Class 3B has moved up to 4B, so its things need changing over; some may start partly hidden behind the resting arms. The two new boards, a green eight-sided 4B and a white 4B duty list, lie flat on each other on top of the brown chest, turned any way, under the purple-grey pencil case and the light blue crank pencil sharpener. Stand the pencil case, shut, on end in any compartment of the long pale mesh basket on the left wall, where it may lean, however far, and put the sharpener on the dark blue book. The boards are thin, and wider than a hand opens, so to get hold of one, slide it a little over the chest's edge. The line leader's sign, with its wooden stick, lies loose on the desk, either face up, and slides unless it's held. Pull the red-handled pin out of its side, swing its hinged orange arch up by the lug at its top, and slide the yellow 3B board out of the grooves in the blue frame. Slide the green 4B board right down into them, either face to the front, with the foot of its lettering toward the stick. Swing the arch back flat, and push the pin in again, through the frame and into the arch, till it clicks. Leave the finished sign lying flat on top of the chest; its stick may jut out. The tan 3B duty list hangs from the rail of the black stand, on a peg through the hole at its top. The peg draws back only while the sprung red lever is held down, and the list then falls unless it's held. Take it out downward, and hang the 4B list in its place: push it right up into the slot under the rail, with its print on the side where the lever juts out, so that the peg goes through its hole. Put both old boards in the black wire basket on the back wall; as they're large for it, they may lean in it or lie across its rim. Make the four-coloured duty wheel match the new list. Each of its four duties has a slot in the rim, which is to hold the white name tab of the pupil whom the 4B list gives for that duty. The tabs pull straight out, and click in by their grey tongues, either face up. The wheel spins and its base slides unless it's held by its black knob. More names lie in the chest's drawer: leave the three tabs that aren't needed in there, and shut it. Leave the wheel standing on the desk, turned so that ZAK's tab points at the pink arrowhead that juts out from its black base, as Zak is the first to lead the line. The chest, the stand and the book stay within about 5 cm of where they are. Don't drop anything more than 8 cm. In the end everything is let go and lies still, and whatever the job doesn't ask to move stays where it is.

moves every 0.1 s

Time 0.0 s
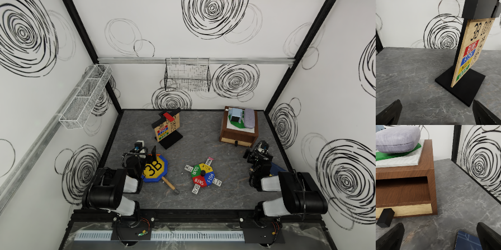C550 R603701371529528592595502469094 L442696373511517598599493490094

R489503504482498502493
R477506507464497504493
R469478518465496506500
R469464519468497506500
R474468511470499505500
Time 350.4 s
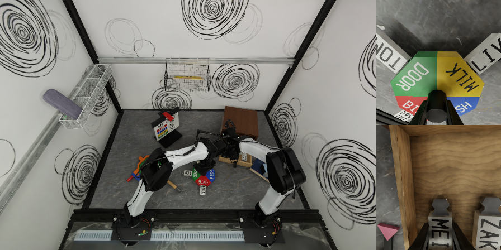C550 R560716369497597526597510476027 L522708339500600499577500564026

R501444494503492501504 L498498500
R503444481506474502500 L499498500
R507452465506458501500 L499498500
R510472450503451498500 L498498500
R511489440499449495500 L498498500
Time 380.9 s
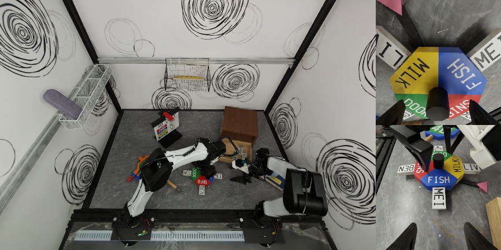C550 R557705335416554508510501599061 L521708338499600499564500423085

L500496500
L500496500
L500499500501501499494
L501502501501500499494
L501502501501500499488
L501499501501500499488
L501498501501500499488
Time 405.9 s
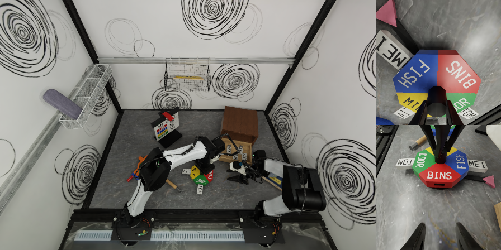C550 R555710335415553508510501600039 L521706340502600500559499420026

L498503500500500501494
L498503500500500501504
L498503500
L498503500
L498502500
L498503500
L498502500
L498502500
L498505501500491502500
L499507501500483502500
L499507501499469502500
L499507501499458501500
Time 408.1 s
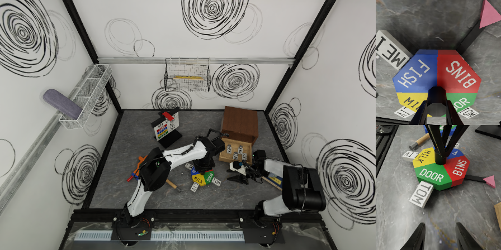C550 R555710335415553508510501600039 L521706340502600500595498530026

L499507500498456501500
L499507500499460501500
L499507500499472501500
L499507500499482502500
L499507500499490502500
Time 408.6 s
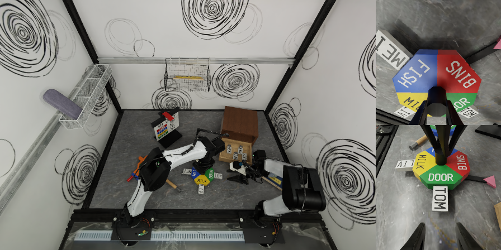C550 R555710335415553508510501600039 L521706340502600500579498562026

L499506500499494502500
L499506500499496502500
L499506500499497502500
L499506500499497502500
L499506500499497502500
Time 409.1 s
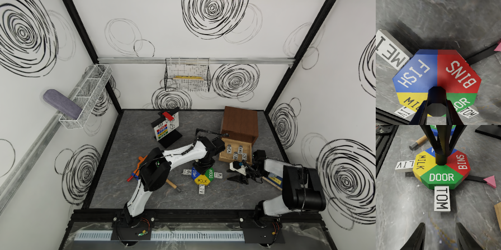C550 R555710335415553508510501600039 L521706340502600500577498564026

L499506499499498502500
L499506499
L499506500
L499506499
L499506500
L499506500
L499506500
L499506499
L499506500
L499506500
L499506499
L499506499
L499506500
L499506500
L499506499
L499506499
L499506500
R494504506501501500522 L499504500
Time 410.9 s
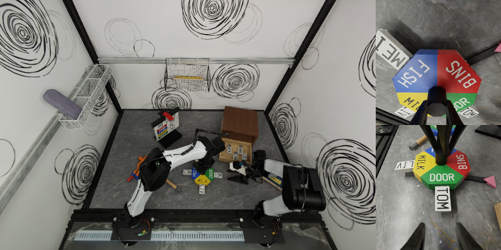C550 R555710336415553508510501600044 L521706340502600500576498565026

R487507511503502500522 L499503499
R482511510502501500512 L499503499
R482510510 L499503500
R487508511 L499503500
R489507510 L499503500
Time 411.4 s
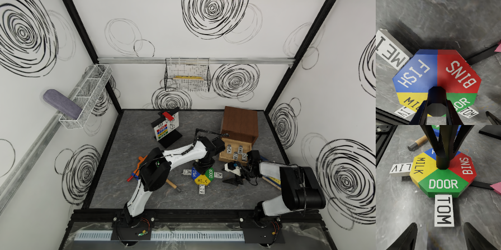C550 R549713336415552507508500600060 L521706340502600500576498565026

R491507508499502499500 L499503499
R491507506 L499503500
R494507506 L499503500
R494507504 L499503499
R494508504499502498500 L499503499
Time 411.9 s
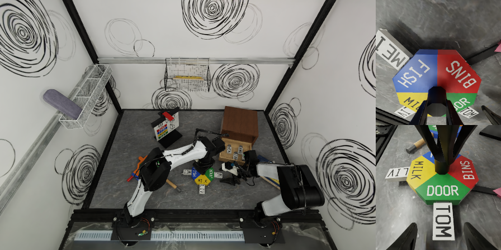C550 R545714336414551507508501600060 L522706340502600500576499565026

R493508503499501497500 L499503499
R496508504499502497500 L498503499
R498506505500502497500 L499503499
R501506505500502497500 L499503499
R501506504500502497500 L499503499
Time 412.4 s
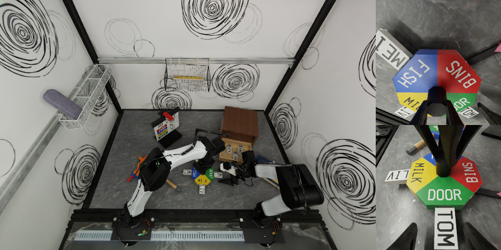C550 R544714336414551506508502600060 L522706340502600500576499565026

R501506504500502497500 L499503499
R501506504500502497500 L499503499
R501506504500502497500 L498503499
R501506503501501496500 L498503499
R501506503500501496500 L498503499
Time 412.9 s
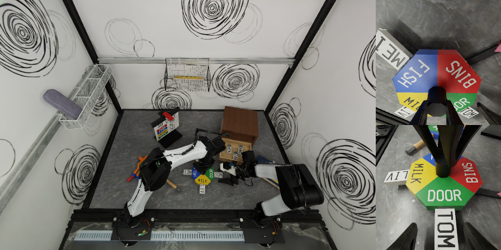C550 R543714337414551506508502600060 L522706340502600500576499565026

R502506503500501497500 L498503499
R502506503500501497500 L497503499
R502506503500501497500 L497503498
R502505504501502497500 L497503498
R502505504501502497500 L497503499
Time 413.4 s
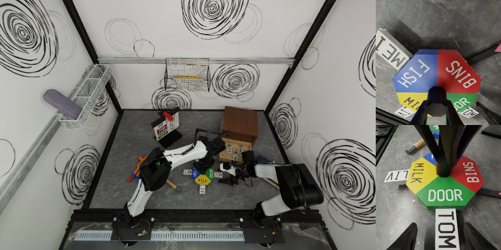C550 R543715336414551506508502600060 L522706340502600500576499565026

R502505504501501497500 L497503499
R502504504501501497500 L497503498
R502504504501501497500 L497503498
R502504504501502497500 L497503499
R502504504501502497500 L497503499
R502504504501501497500 L497503499
R502504504501501497500 L497503498
R502504505501501497500 L498503499
R502504505501502497500 L497502499
R502504505501502497500 L497502499
R502504505501501497500 L497502499
R502504505501501497500 L497503498
R503504506501501497494 L498502499
R504503508501501497494 L498503498
R503503508501501497488 L498503499
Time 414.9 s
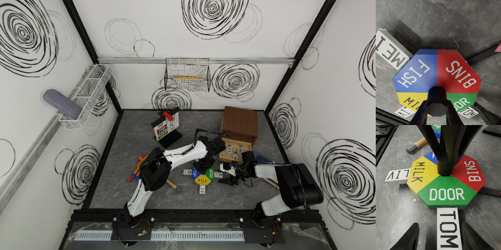C550 R544715336414551505508503600053 L522706340502600500576499565026

R502502507501500497488 L497502499
R502502508502501497488 L497502499
R502502508502501497488 L497503498
R502502507501501497488 L498502499
R502502505500501498488 L497502499
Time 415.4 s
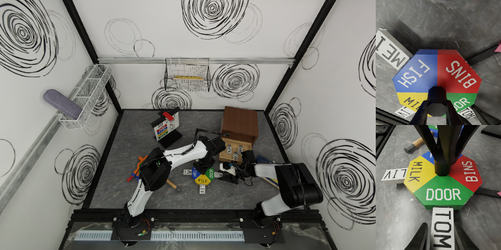C550 R544715337415552507508501600031 L522706340502600500576499565026

R509503501500500498488 L497503499
R516504496499499498488 L497502499
R521504495499498498488 L497502499
R524504496499499497494 L494503500
R525505496499499496494 L489503501500499504500
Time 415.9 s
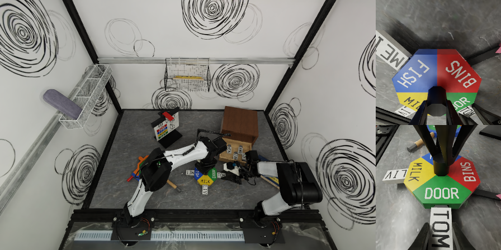C550 R549714337414550507508501600027 L525706340505600499577496564026

R526505496500499496494 L485504501500498506500
R524504496498499497504 L487503501500499505500
R522503496497499497500 L492503501501499504500
R516491496497499498500 L493503501501500503500
R509480495498499498500 L493503501501500503500
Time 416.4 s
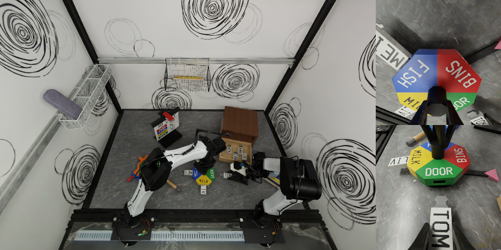C550 R557714336414551508510503599027 L523706340503600499576498565026

R503470497500499498500 L493503501501500503500
R501464500502499498500 L493503501501500503500
R501474501 L493503501501517503500
R501487499 L493503501502535503500
R501497497497500499500 L494502500502545503500
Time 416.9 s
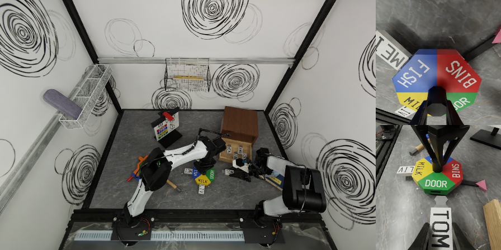C550 R557704337414551509510500599027 L523706340503600499585498553026

R501499498 L494503500502549503500
R501499499 L495503499502549503500
L495503499501550502500
L496503498501550502500
L496503497501550502500
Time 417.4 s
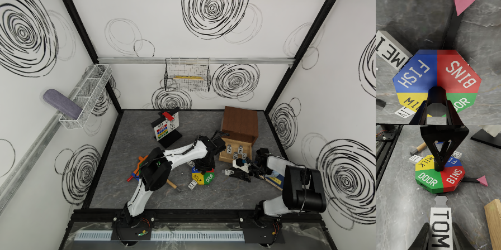C550 R557704337414551508510500599027 L522706341502600500600498499026

L496503497501550502500
L496503497500550502500
L496503497500550502500
R502499501 L496503497500550502500
R502500502 L497502498500545502500
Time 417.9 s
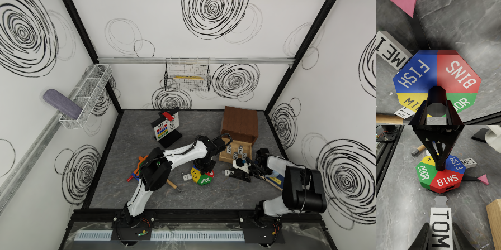C550 R557704336414551508510502599027 L522706341501600500584499446026

R501500502 L497502498500540501500
R499506504502500499500 L497503498500528501500
R497511506503500499500 L497503498500518501500
R495516505 L497503498500510501500
R492521500499500499500 L497503498500506501500
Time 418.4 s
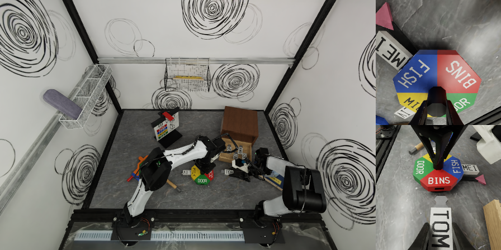C550 R556706337415551509510499600027 L522706340502600500567499426026

R494518499 L497502498500504501500
R497513500 L497503498500503501500
R499509502 L497503498500503501500
R499508500 L497503498
R499508499 L497503498
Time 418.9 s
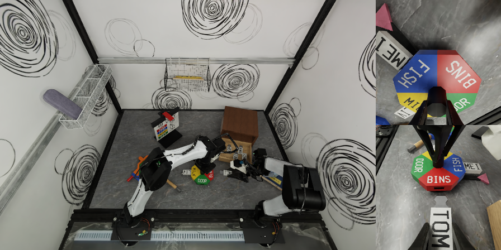C550 R555708338415551509510499599027 L522706340502600500566499425026

R499508498 L497503498
R499508497 L497503498
R499508497 L497503498
R499508497 L497503498
R499507497 L497503498
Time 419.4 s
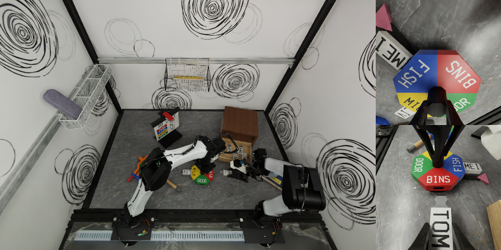C550 R555708337415551509510499599027 L522706340502600500565499424026

R499507497 L497503498
R499507497 L497503498
R499507497 L497503498
R499507497 L497503498
R500507498 L497503498
R500505499 L497503498
R500502500 L497503498
L497502498
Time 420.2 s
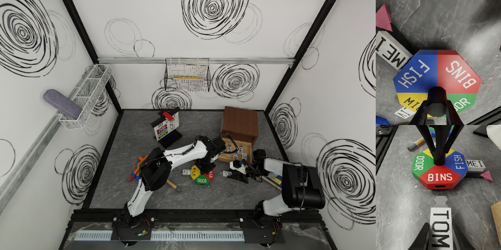C550 R555709337415552508510501599027 L522706340502600500565499424026

L497502499
R494504503 L497501498
R490506505501500500500 L497501498
R488507506502500501500 L497500498
R491507507 L497500498
R492506506501500501500 L497500498
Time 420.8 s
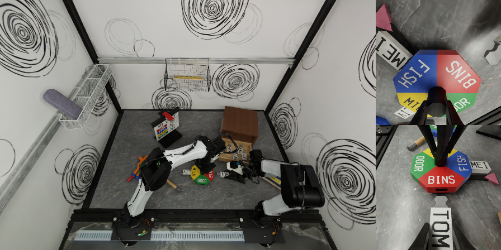C550 R552712337415552507509501600027 L522706340502600500565499424026

R492504505 L497500498
R493503504 L497500498
R493503503 L497500498
R493504503 L497500498
R495503503 L497500498
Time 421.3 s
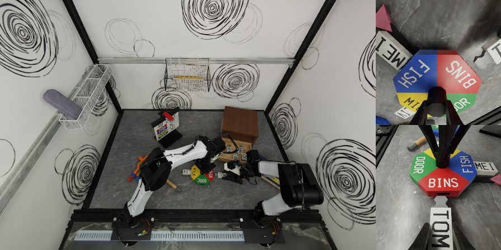C550 R549714336414551506508502600027 L522706340502600500565499424026

R498501504 L497500498
R500500504 L497500498
R500500503 L497500498
R500501502 L497500499
R500501502 L497500498
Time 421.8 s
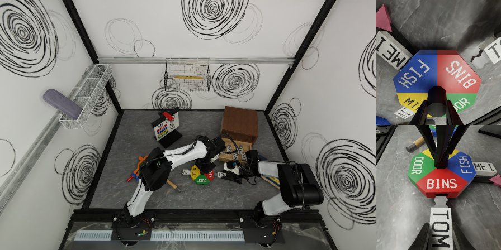C550 R548714337414551507509502600027 L522706340502600500565499424026

L497500498
L497500499
L497500498
L497500498
L497500498
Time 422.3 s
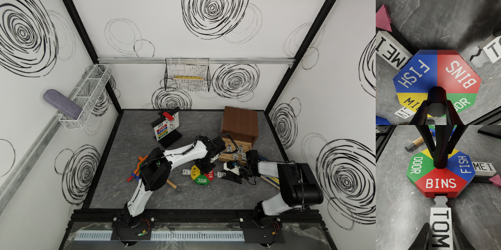C550 R548714337414551507509501600027 L522706340502600500565499424026

L497500499
R498500500 L497501499
R497501500 L497502498
R496501500 L497502498
R496501501 L497502498
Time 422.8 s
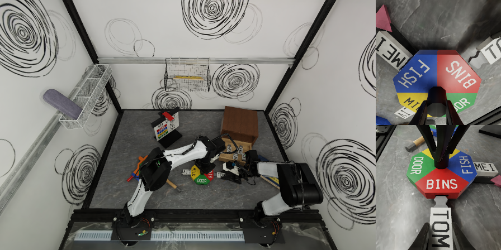C550 R547714337414551507508501600027 L522706340502600500565499424026

R497501502 L498501499
R498501502 L498501499
R498502502 L498501499
R498502501 L498502499
R498502501 L498501499
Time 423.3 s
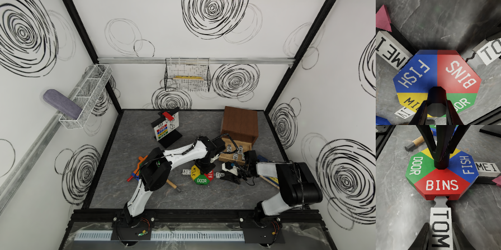C550 R546715337414551507509501600027 L522706340502600500565499424026

R498502502 L498501499
R498502502 L498501499
R498502501 L498501499
R498503501 L498501498
R498504500 L498502498
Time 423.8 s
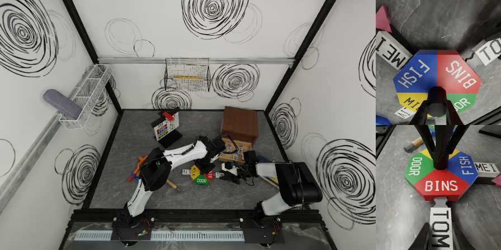C550 R546715337414551507509501600027 L521706340501600500565500424026

R498504500 L499502499
R499503501 L499501499
R499503500
R500503500
R500503500
R500503500
R500503500
R500503500
R500503500
R500503500
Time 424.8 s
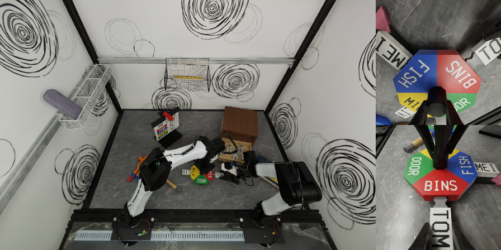C550 R545716338414550507509501600027 L521706340501600500565500424026

R500503500
R500502500
R501502500
R502503499
R502503499
R500501500499501498500
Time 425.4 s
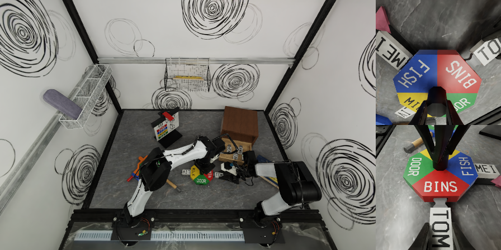C550 R545716338414550507508500600027 L521706340501600500565500424026

R497500500499501497500 L500500499
R495500501499501496500
R494499501499501496500
R494499501499501496500
R492498502499501496500 L502500500
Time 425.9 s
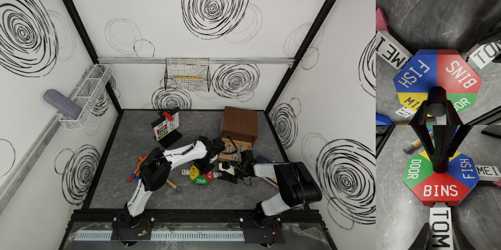C550 R542715338415552506508501600027 L520706340500600500564500423026

R495499502499501497500 L503500500
R495499502499502497500 L503500500
R495499502499502497500 L503500500
R495499502500501497500 L503500500
R496499502 L504500501
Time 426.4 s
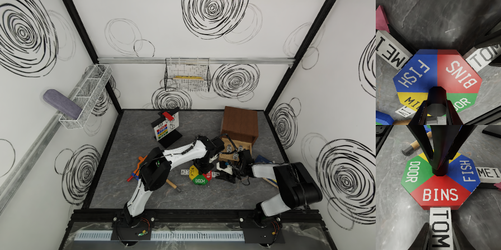C550 R540715338415553506508501600027 L519706340499600499565501424026

R498499501 L505500501
L506500501
L507500501
R503500501 L507500502
R506500501501501500500 L507500502
R506500501 L507500502
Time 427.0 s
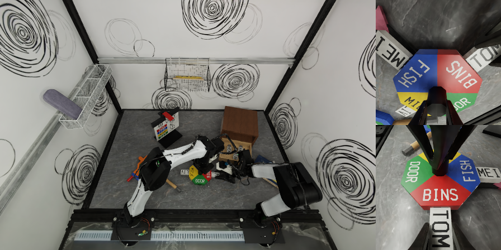C550 R540715338415553506508502600027 L519706340498600499565501424026

R506500500 L507500502
R505500500 L507500501
R505500500 L507500501
R504500499 L507500502
R504500499 L507500502
R504500499 L507500502
R504500499 L507500502
R504500499 L507500501
R504500499 L507500501
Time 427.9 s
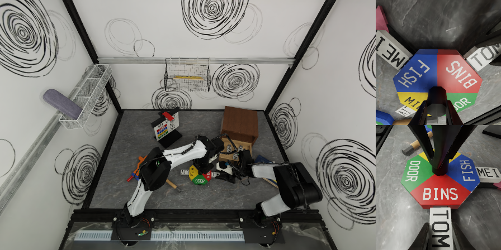C550 R540715338415553506508501600027 L519706340498600499565501424026

R504500499 L507500502
R503500500 L507500502
R502500500 L507500502
R502500500 L507500501
R502500500 L507500501
L507500502
L507500502
L507500502
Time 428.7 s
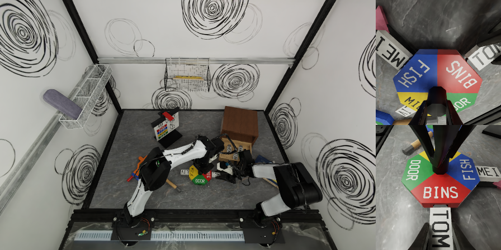C550 R541715338415553506508501600027 L519706340498600499565501424026

L507499502
L507500501
L507500501
L507500502
R498500501 L507500502
R495500501 L507500501
R492500501 L507500501
R490499502500500498500 L507500502
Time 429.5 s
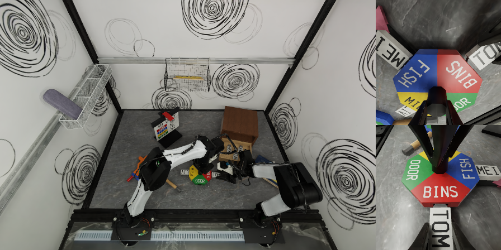C550 R540715338415553506509502600027 L519706340498600499565501424026

R487499503 L507500502
R487499503 L507500502
R489499503 L507500502
R491499503 L509500502501500497500
R493499503 L510499502501500497500
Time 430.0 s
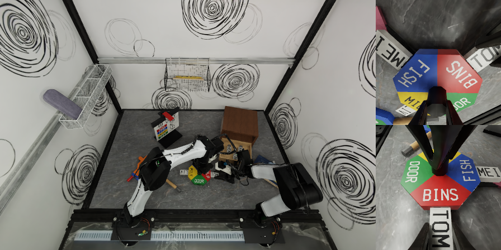C550 R539715338416554506509502600027 L518706340497600499565501424026

R493499503 L510499502501500496500
R493499504 L511499502502500496500
R496500503 L511499502502500496500
R499500503 L511500502501500496500
R501500503 L511499502501500496500
R504500502501500501500 L511499502502500496500
R502500501 L511500502502500496500
L511500502501500496500
L510499502501500497500
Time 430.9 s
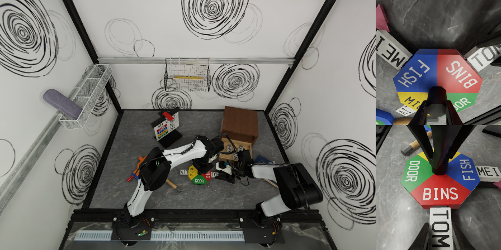C550 R539715338416554507509502600027 L518706340497600499565501424026

L510499502501500497500
L510499502501500497500
L510499502501500497500
L510499502501500497500
L509499502501500497500
L509499502501500497500
L508499501501500497500
L507499501
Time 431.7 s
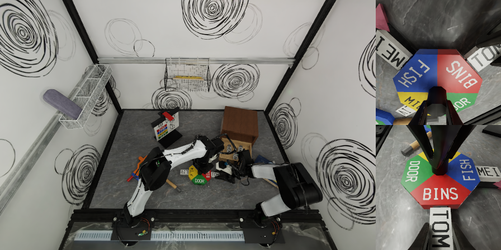C550 R539715338416553506509502600027 L518706340497600499565501424026

L507499501
L507499501
L507499501
L507499501
L507499500
L507499501
R500500501501500500514 L507501501
R500500501501500500511 L507502501
R500499501501500500507 L506502501
R500498501 L503502502
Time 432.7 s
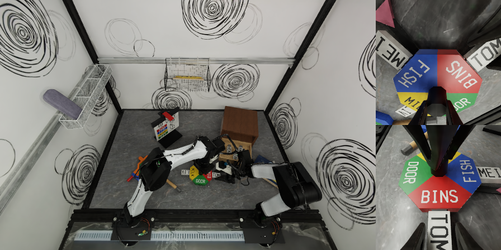C550 R539716338416554506509502600038 L520706340498600500564501423026

R510494494499499500500 L502502502
R520489487497499499500 L502502502
R530476489498500500500 L501502502
R533462494501500502500 L501502502
R531460505497508500500 L501502502
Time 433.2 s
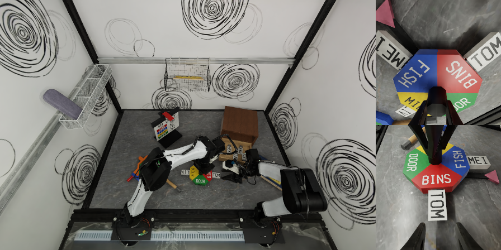C550 R550711338418557510514503599038 L520706340498600500564501423026

R528464508490515497500 L501502502
R523474512481526493500 L501502502500482499500
R523482519474536489500 L501502502500465499500
R522488523474542487500 L501502502500455499500
R523490527477545486500 L500502501499453499500
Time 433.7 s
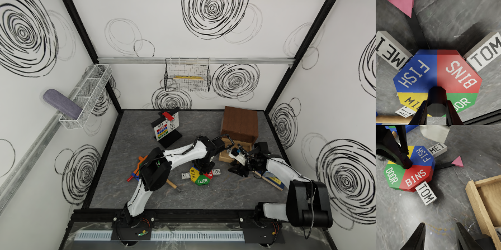C550 R559704345432569523547519586038 L520706340499600500583500444026

R523490529481546487500 L500502501499453499500
R524489531485547487500 L498502500499453500500
R525488532489548487500 L498502500499453500500
R524487533492549487500 L498502500499453500500
R524487533496550488500 L498502500498453500500
